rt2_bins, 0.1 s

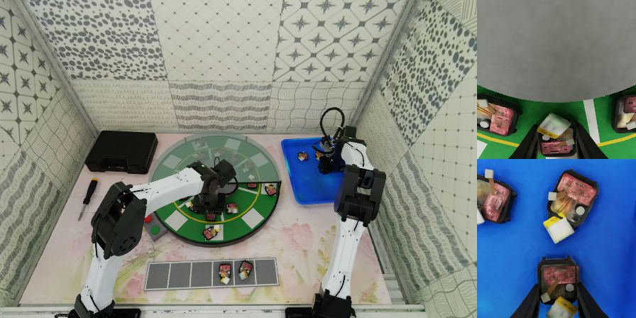R 534 -434 18, 34 8 -94, 18 -98 -2, 36. L 327 21 44, 9 0 -100, -5 -100 -1, 37. Camera -110 -61 874, 63 -1 -77, -1 -100 1

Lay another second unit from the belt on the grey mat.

0 129 128 138 128 128 128 201 128 130 137 128 128 126 201
